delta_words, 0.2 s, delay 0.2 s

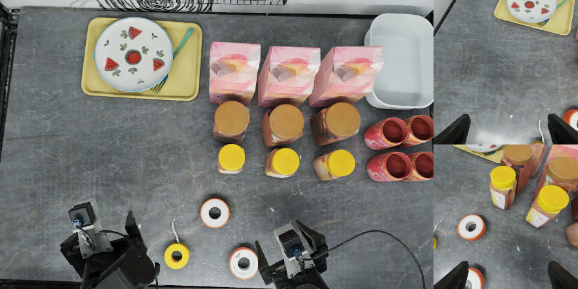R 135 709 -79, -34 64 68, 89 0 45, 89. L -199 671 -49, -17 75 64, 96 -1 27, 85. Camera 865, 1 99 15, 100 -1 0

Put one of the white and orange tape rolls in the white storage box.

R left 48 down 27 away 3 tipaway 1 ccw 6 tipleft 1 open 1 L left 54 up 30 away 2 tipaway 4 cw 5 tipleft 2 open 5
